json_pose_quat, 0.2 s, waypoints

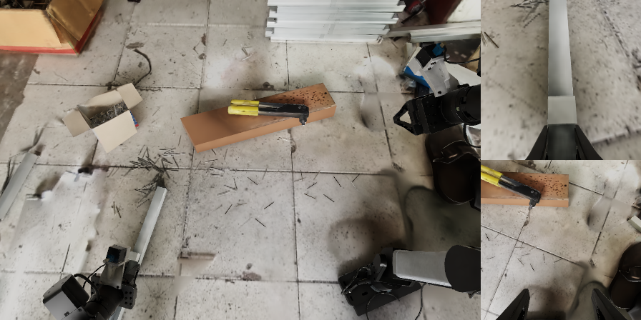R 271 -402 309, 47 1 -88, 0 -100 -2, 63. L 237 277 25, 58 -38 -72, -56 -83 -2, 24. Camera 70 47 814, 41 -15 -90, -35 -94 0
{"right": {"position": [0.271, -0.402, 0.309], "rotation": [0.007, -0.970, 0.003, -0.242], "gripper": 0.063}, "left": {"position": [0.237, 0.277, 0.025], "rotation": [0.103, 0.885, -0.274, 0.361], "gripper": 0.024}}

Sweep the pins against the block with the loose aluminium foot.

{"right": {"rotation": [0.007, -0.970, 0.003, -0.241], "gripper": 0.064}, "left": {"position": [0.234, 0.237, 0.029], "rotation": [0.067, 0.906, -0.189, 0.374], "gripper": 0.000}}
